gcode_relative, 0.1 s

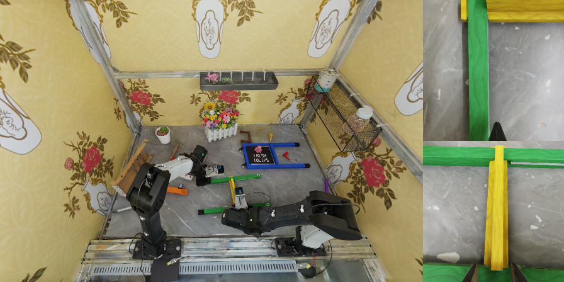R 172 -51 45, 69 9 -71, 13 -99 0, 31. L 298 82 51, 4 -42 -91, -100 -10 0, 0. Camera -140 64 889, 65 0 -76, -1 -100 -1

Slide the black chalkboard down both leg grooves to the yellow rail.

T1 G91 G1 X-1.6 Y0.4 Z2.0 A0.1 B0.2 C0.1 S31.2
T2 G91 G1 X-0.6 Y-0.1 Z0.5 A0.1 B0.1 C-0.3 S0.0
